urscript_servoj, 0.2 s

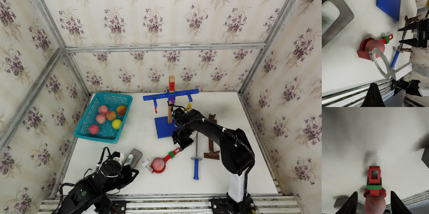R joints 32 114 88 -66 -16 87, 284 -66 76, -15 22 -96, -81 -58 0, 47. L joints -45 24 27 -44 6 -71, 128 148 142, 46 -60 -66, 18 -66 73, 0. Camera -113 27 923, 63 0 -78, -2 -100 -1
servoj([0.5572, 1.9869, 1.5387, -1.1462, -0.2804, 1.5219]) # right
rq_move(127) # right
servoj([-0.7930, 0.4126, 0.4770, -0.7710, 0.1009, -1.2389]) # left
rq_move(255) # left

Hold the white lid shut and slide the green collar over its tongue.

servoj([0.5647, 1.9825, 1.5283, -1.1302, -0.2813, 1.5384]) # right
rq_move(125) # right
servoj([-0.7830, 0.5711, 0.5728, -0.8510, 0.1109, -1.4481]) # left
